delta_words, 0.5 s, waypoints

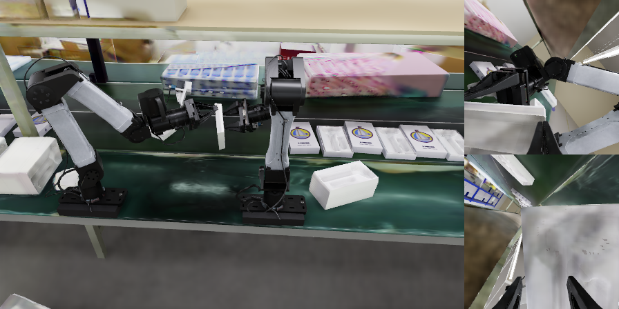R -27 551 946, -95 29 8, 11 59 -80, 49. L -58 473 883, 94 -8 35, 16 -77 -61, 3. Camera 710, 0 59 81, 100 0 0

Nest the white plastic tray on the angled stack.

R left 4 up 3 near 2 tipaway 1 tipleft 2 close 5 L right 0 tipaway 0 close 3
